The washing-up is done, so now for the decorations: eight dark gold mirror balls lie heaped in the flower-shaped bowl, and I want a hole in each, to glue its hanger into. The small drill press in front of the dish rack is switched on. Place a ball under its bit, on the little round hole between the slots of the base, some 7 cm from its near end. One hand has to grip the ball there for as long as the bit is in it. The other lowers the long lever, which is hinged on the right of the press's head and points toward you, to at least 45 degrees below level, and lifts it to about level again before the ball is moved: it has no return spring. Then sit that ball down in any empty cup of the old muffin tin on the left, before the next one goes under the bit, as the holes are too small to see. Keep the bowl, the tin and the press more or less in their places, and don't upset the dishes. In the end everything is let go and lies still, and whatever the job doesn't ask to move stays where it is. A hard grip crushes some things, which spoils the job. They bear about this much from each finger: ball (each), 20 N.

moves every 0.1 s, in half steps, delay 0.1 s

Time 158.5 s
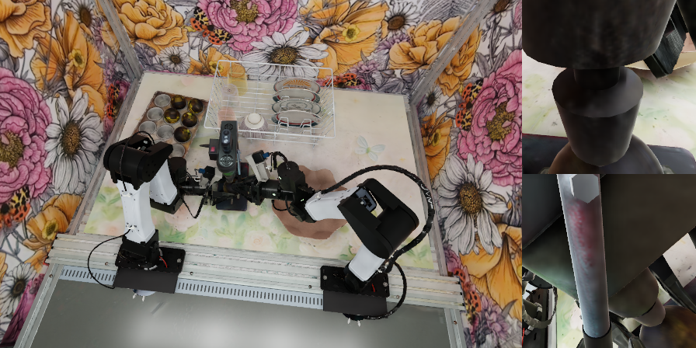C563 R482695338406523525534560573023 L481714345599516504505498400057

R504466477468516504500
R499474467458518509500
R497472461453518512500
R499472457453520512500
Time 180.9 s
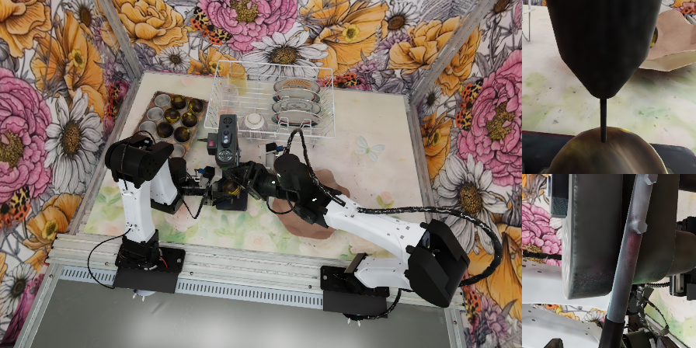C563 R482672332414532539536593501054 L481715345599516505505498400057

R501494498502500501495
R501496498502500501495
R503496500502500501495
R503496500
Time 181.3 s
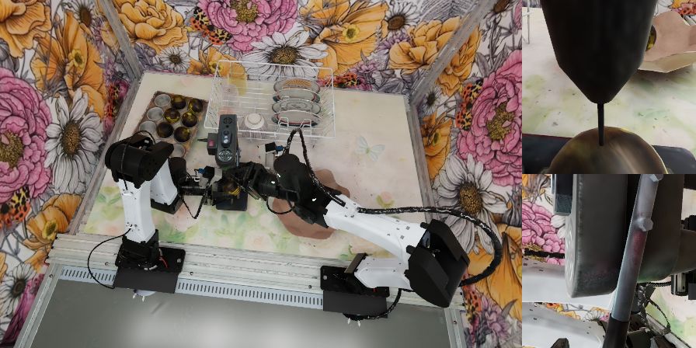C563 R482672331414532539535594502047 L481714345599515504505498400057

hold
hold
hold
hold
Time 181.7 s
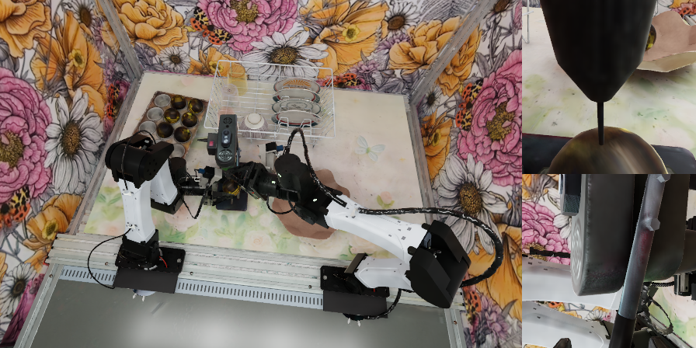C563 R482671331413531539535594502046 L481715345599516504505498400057

hold
R500504500
R500504500
R502504501
R500504500
R500504500
R500504500
R500504500
R500504500
R500504500
R500504500
R500504500
R500504500
R499506502513500500495
R497508503527500505495
R496528502540496502495
R496544502546494502495
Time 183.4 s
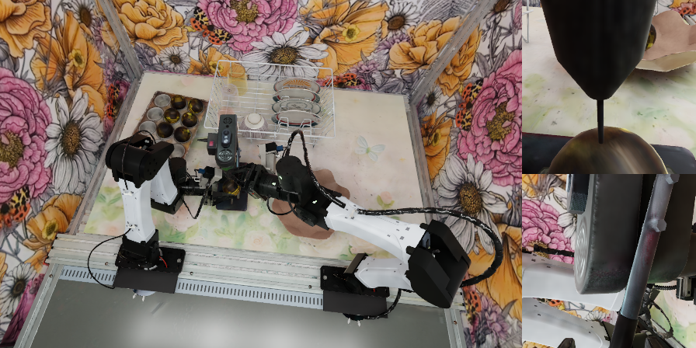C563 R482672331413527540533594509041 L481715345599516504505498400057

R495558503545488499495
R496572499542482494495
R497582500540478490495
R499582502540476487495
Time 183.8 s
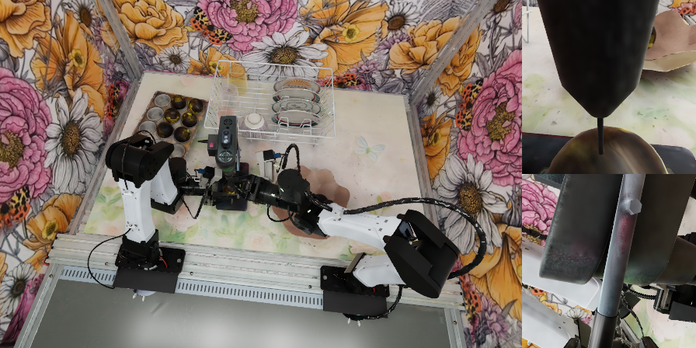C563 R481681331410520539533590529034 L481715345599516504505498400057

R502580504541474485495
R505578507542472481495
R507576511542472478495
R510578513539474476495
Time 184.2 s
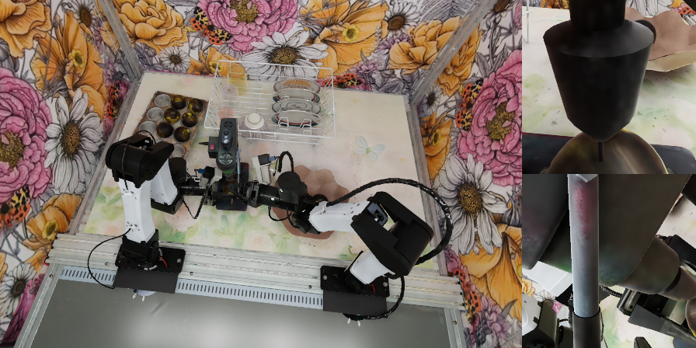C563 R481692333407518532533580550028 L481715345599516504505498400057

R509576521538478474495
R509574529535480472500
R508564531525486474500
R509558529514492478500
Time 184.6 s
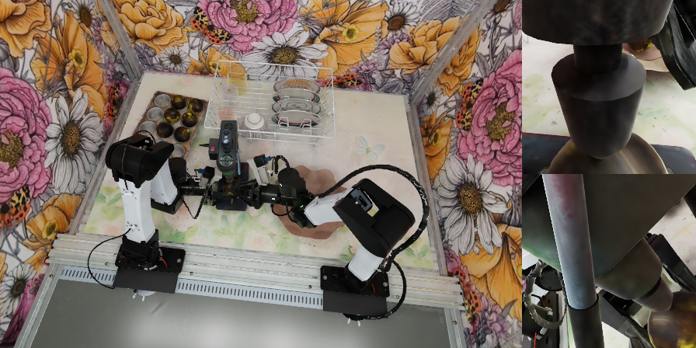C563 R481700336405521525532564570023 L481715345599516504505498400057

R510538516501500483500
R511522509490504487500
R510496501482510490500
R511470493477512493500
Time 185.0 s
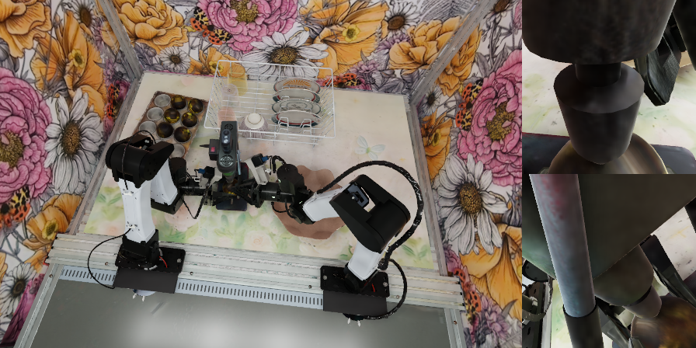C563 R482702338405524523532558574023 L481715345599516504505498400057

R508450488472516502500
R504442483468518507500
R501454474458522509500
R499456467454522514500
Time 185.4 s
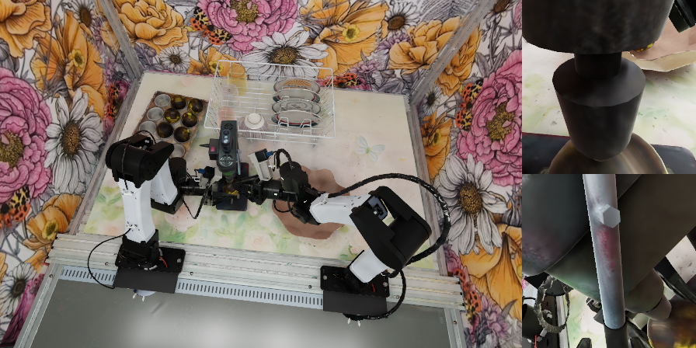C563 R483693337407524528537566566023 L481715345599516504505498400057

R499452467452526517500
R500452469450526515500
R501450474450528515500
R502448476450528513500
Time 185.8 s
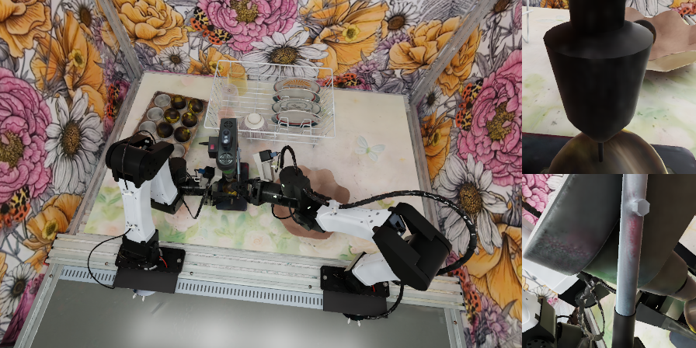C563 R483684331409524535538581544023 L481715345599516504505498400057

R499442483453528512500
R496432489456526512500
R491426495468520512500
R490424497478514513500
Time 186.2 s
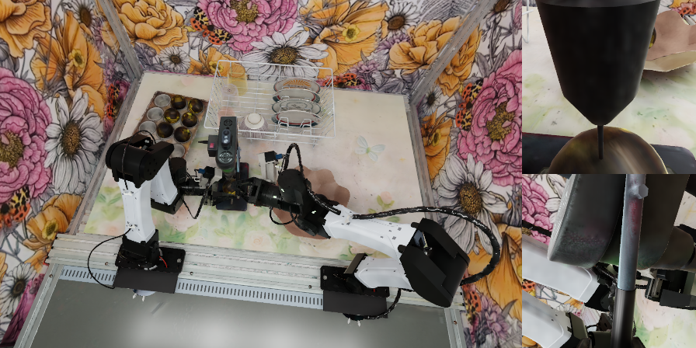C563 R483678328413528541539589524023 L481715345599516504505498400057

R490440499490510512500
R492452501497506510500
R503462497500500503500
R515466492501498496500
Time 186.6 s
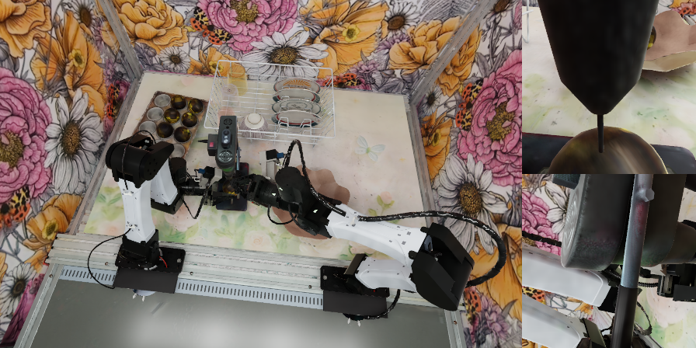C563 R483675328415530543539591515023 L481715345599516504505498400057

R529468491503496487540 L488498498497496503500
R540472490507494482540 L477498493498492506500
R560486491509494471529 L462492492496486507500
R577508489507494461508 L451486495498480509500
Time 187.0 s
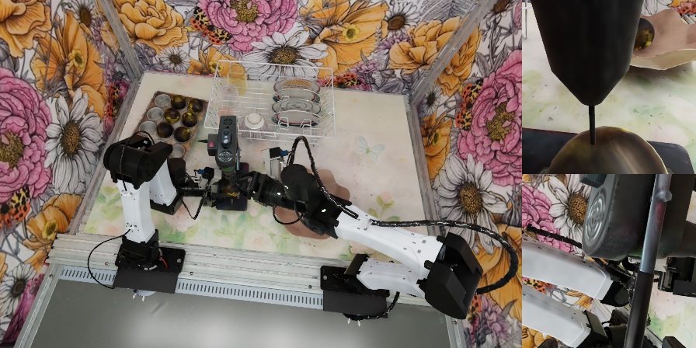C563 R487670326415532542542589519063 L480715344598517505506496400057

R587524487509492452500 L443480509498474509500
R591534486509490450500 L435480518496470507500
R591546483507488446500 L433480532495466509500
R589554479505488444500 L431484541492464509500
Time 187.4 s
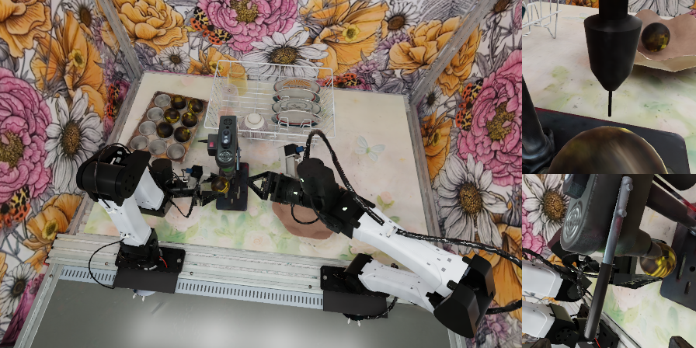C563 R499670326421544543558578525069 L471709346597519518519498402057

R588556477505488444500 L433486548491466511500
R590554477505488444500 L435488552489464509500
R592552481505488444500 L435490558490466512500
R594548482505490444500 L434490559490466512500
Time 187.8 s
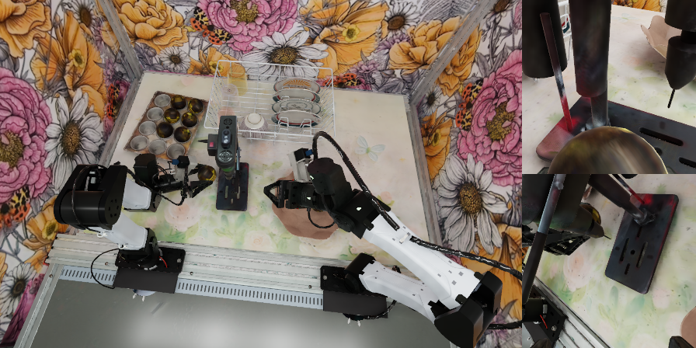C563 R514678324434562542575558533069 L459705355590522537538498408057

R596548482505490444500 L430492561490466515500
R596548482504490443500 L430494561489466517500
R596546482503490444500 L430498558489468519500
R594544482501490446500 L430500558489470519500
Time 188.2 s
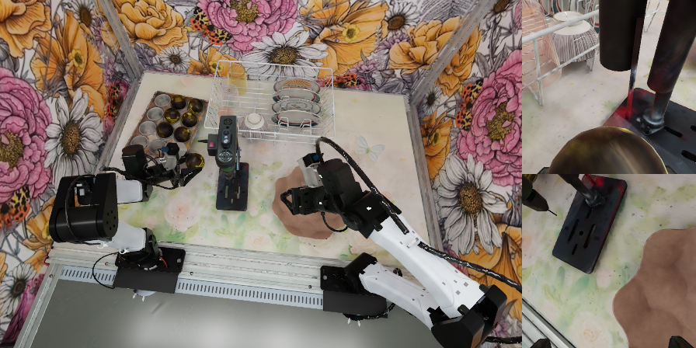C563 R525683323446573542584540538069 L450702365582528549552497414057

R571530484501494459500 L448502540493478515500
R564528483500494463500 L452506535493482515500
R561530484499496465500 L456510533493484515500
R563532485496498465500 L454506539494484513500
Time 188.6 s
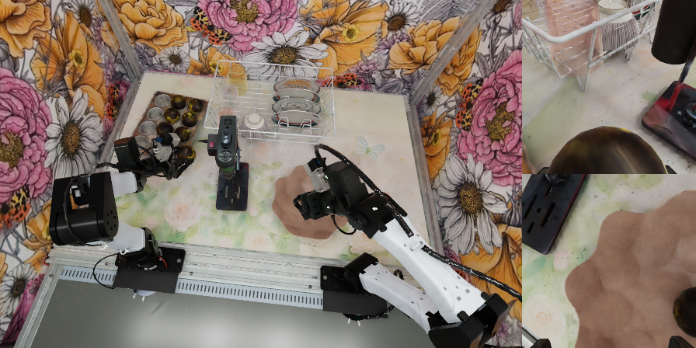C563 R534686322458580544588523542069 L443702372575535556561498421057

R553532484493498471500 L461504530495488512500
R550532482492500472500 L474504515498492509500
R545532481492500475500 L485504505498496506500
R544534479491500477500 L489502504
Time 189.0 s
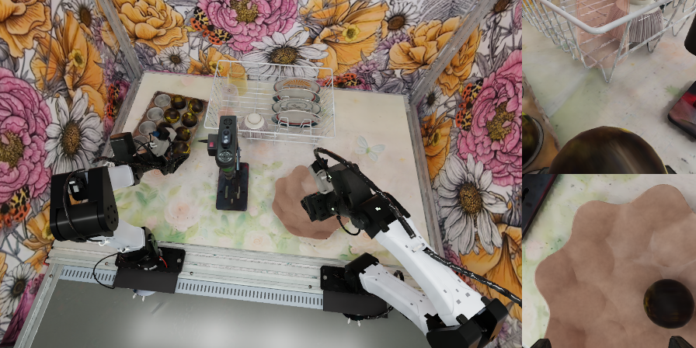C563 R539687322466582545589512545069 L438703376571540559564499423057

R544534479490502478500 L490500505
R541534480488502480500 L489496507
R538532480488502480500 L488494508503496503500
R538532480490502481500 L491494508
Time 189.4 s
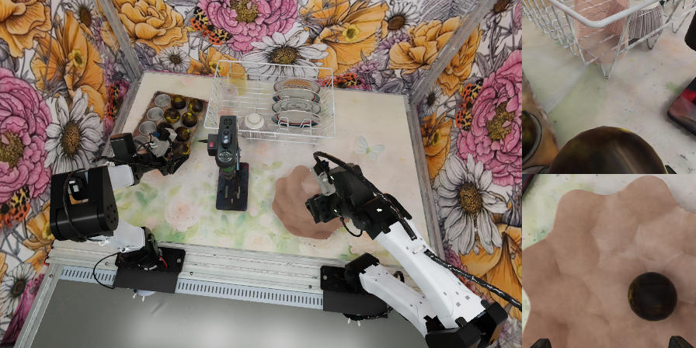C563 R542689322471584546589506546069 L438704375570541558565498424057

R535530480489502482500 L495496503
R531528479489502485500 L497496503
R525526480488502487500 L499496502
R521524478488504490500 L500496503
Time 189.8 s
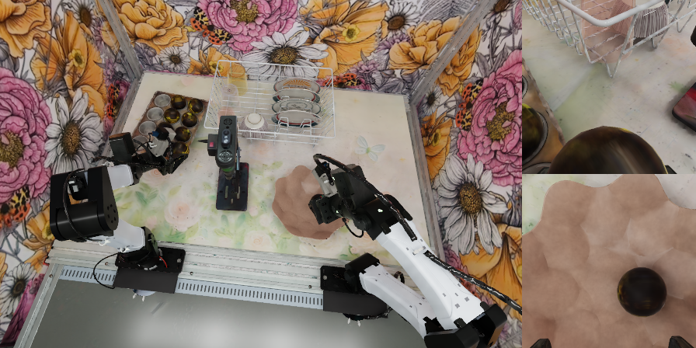C563 R545690322474585546589502546069 L437704376569541559565499424057

R520524480488504490500 L500496503
R520524480487504491500 L500496503
R520524480487504491500 L500496503
R517520483488504492500 L500496503
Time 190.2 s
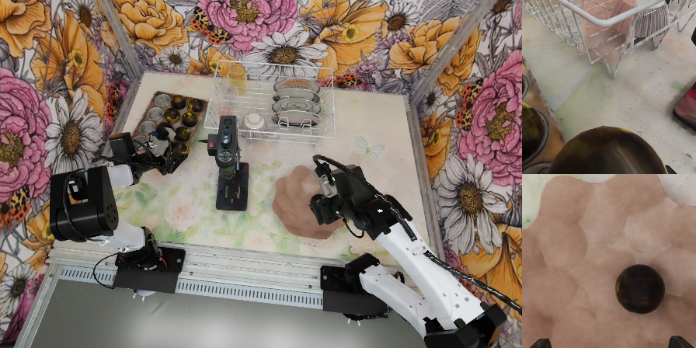C563 R545690321475586545589501546069 L437704376569541559566499425057

R510514488492504494500
R505508494
R501504498
hold
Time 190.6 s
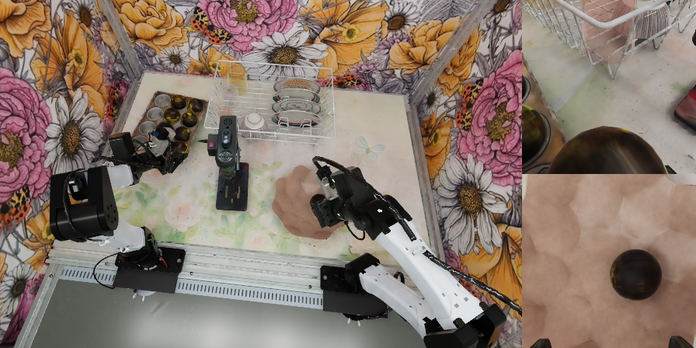C563 R547692320479588542589500545069 L437703376569541560566500425057

hold
hold
R498508512506492500500 L489506507496496505500
R498516524512482495500 L478514513492494509500
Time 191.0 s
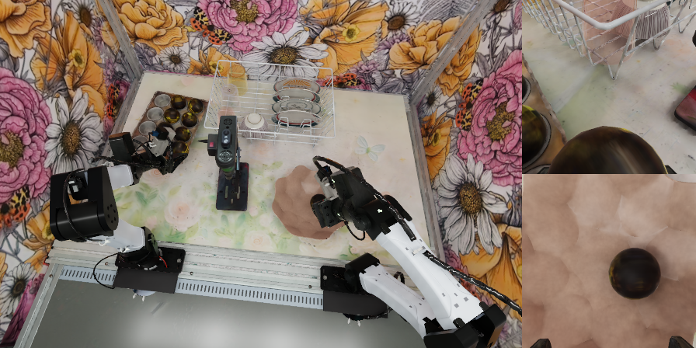C563 R548693320479588542590500544069 L437703376569541560566500425057

R502536538519472490500 L465530523487488515500
R503546552523464488500 L454550526479486519500
R503556558524462487500 L458566522474486518500
R501556561526458485500 L463568516474488518500
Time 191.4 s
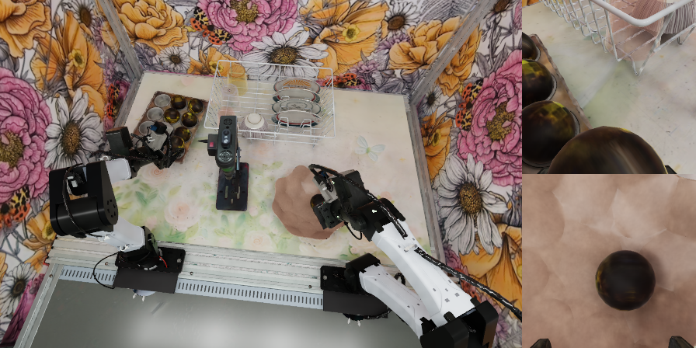C563 R550701322482588543585492552069 L432704382563546563569503428057

R492550559525460489500 L476560506478490513500
R487546555522462493500 L483550501482494511500
R484534550520470498500 L491542498484496510500
R482528543517476501500 L496538499486498507500
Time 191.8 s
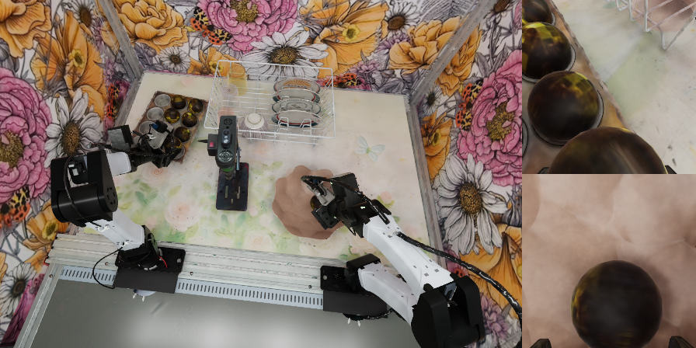C563 R552715328482589542574484565069 L427711385556555562573503432057

R484522534513482503500 L498530496488500505500
R485520527509486502500 L502526491489500501500
R488508521507490504500 L503522490490502502500
R489498517507494504500 L505520488492502501500
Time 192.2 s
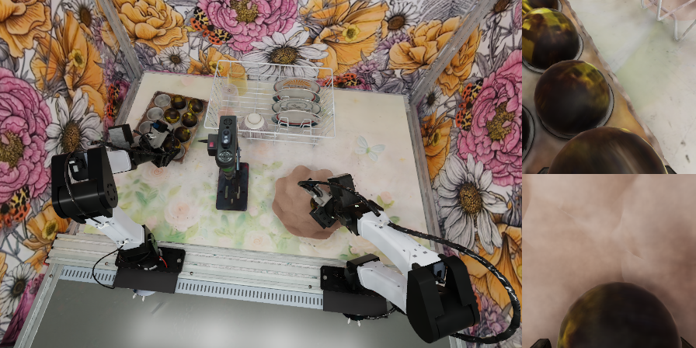C563 R551720330481589542570482569069 L426713386554557562574503433057

R488492514509494505495 L505520488492502501514
R491492511506496505495 L506518490490502499511
R491494508505496504495 L506516490493502499505
R491494508505496504495 L504512493
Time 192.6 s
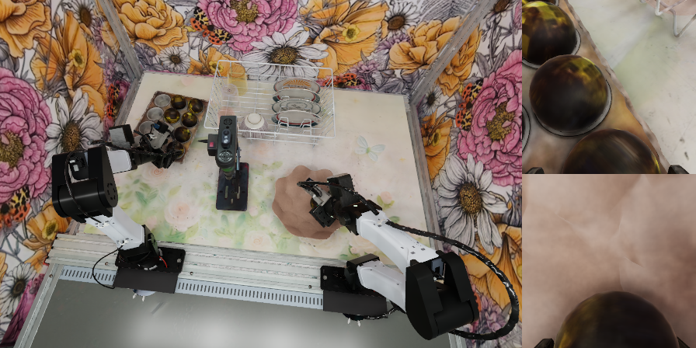C563 R551720331481588544570481569064 L427714385554559560574502432068

R492494506505496504495 L501506496
R493496505503496503495 L501504496
R496498502502498501495 L500502497
R500498500500498500495
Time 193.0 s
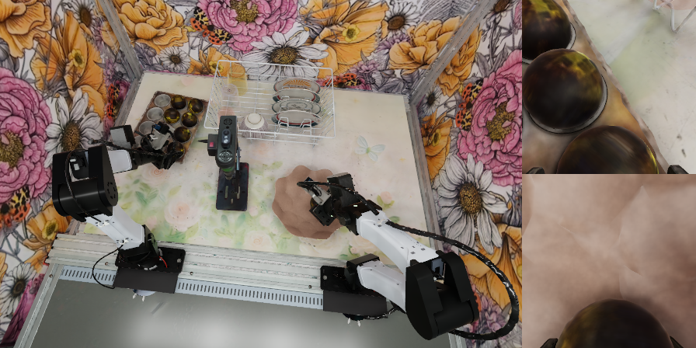C563 R550719332479587545569481570058 L427715385554559559573501432068

hold
hold
hold
R497490497500504503500 L501494493497502497500
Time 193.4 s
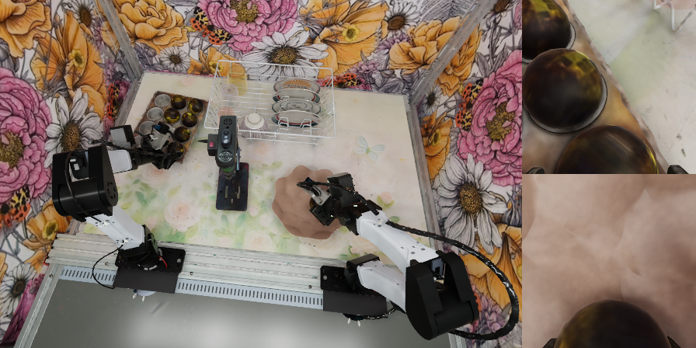C563 R550719332478587545568481571056 L427715385554559559573501432068

R491482495500506506500 L503488487494504498500
R480462496505508512500 L503474484495508496500
R471446497508510515500 L500456487501512496500
R462430499511510518500 L493436486506514492500
